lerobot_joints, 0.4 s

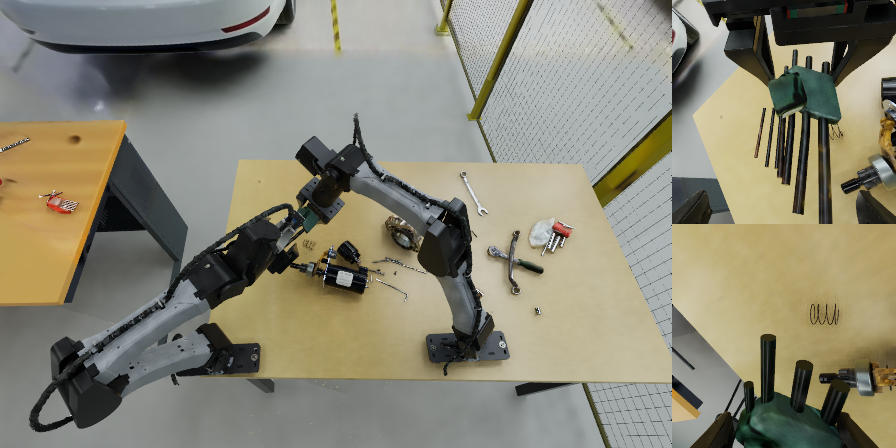R joints 47 124 122 -68 -10 87, 322 71 175, 10 37 -92, -60 -72 -35, 59. L joints -48 51 44 -33 -23 15, 235 143 223, 76 -28 -58, -59 -68 -44, 82. Camera -185 38 957, 52 -3 -86, -5 -100 1
{"right_j1.pos": 46.5, "right_j2.pos": 124.1, "right_j3.pos": 121.8, "right_j4.pos": -67.6, "right_j5.pos": -10.3, "right_j6.pos": 86.7, "right_grip.pos": 63, "left_j1.pos": -48.5, "left_j2.pos": 50.9, "left_j3.pos": 44.4, "left_j4.pos": -32.7, "left_j5.pos": -22.8, "left_j6.pos": 15.1, "left_grip.pos": 88}

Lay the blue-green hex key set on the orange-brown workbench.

{"right_j1.pos": 46.8, "right_j2.pos": 125.5, "right_j3.pos": 127.5, "right_j4.pos": -68.4, "right_j5.pos": -11.2, "right_j6.pos": 87.1, "right_grip.pos": 20, "left_j1.pos": -50.4, "left_j2.pos": 51.8, "left_j3.pos": 46.1, "left_j4.pos": -33.7, "left_j5.pos": -26.2, "left_j6.pos": 11.8, "left_grip.pos": 89}
